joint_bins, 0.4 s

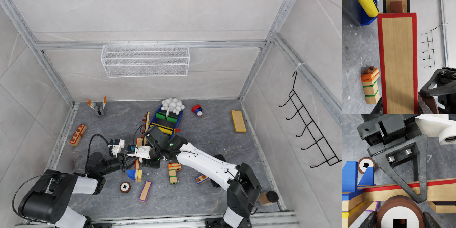R joints 49 99 83 -41 -17 -33, 255 61 166, 12 58 -81, 99 -9 9, 51. L joints -14 94 19 66 55 -75, 284 92 131, 35 -93 -8, -9 -12 99, 31. Camera -67 -30 912, 61 -4 -79, -5 -100 2

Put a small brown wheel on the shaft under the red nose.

128 134 122 119 133 128 28 126 120 131 146 133 125 0
